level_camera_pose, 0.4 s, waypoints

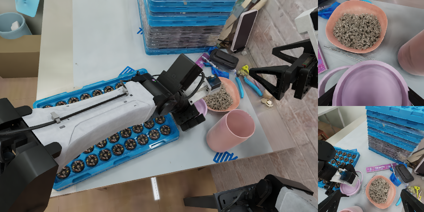R 264 296 267, -59 51 63, 74 2 68, 94. L 152 502 252, 60 77 24, 38 -1 -92, 88. Camera 566, 9 89 45, 99 -10 0
R566574317441551563574502568094 L538626313560577524538499408088

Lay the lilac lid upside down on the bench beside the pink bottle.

R566574317441551563574502567095 L538631313558578523537499407070
